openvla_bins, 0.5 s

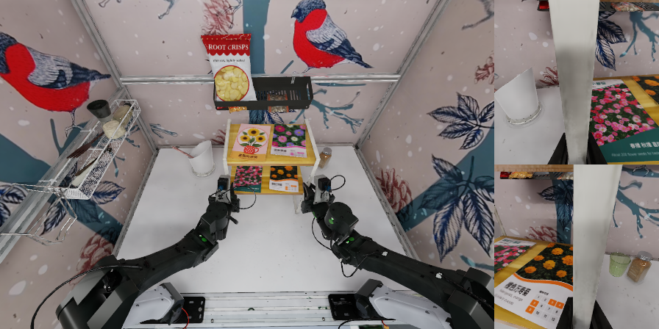R 215 74 699, -22 -69 69, 98 -17 13, 13. L -65 76 708, 13 -69 71, 99 10 -9, 15. Camera 796, 0 -65 -76

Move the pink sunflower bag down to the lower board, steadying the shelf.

128 129 128 128 128 128 75 129 127 127 129 130 128 77
